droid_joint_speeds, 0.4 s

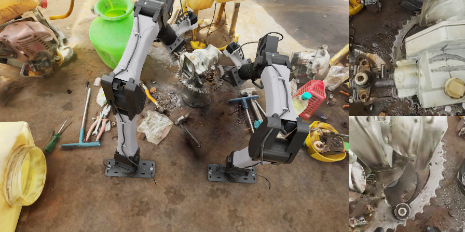R joints -8 81 77 -57 -29 -41, 345 -171 221, 48 43 -76, 66 -75 -1, 42. L joints -17 111 132 -83 21 34, 398 30 294, 30 -45 -84, -82 -57 1, 0. Camera -198 37 855, 47 0 -88, 4 -100 2

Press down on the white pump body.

[0.00, 0.00, 0.00, 0.00, 0.00, 0.00, 0.55, 0.00, 0.00, 0.01, 0.00, 0.00, 0.00, 1.00]
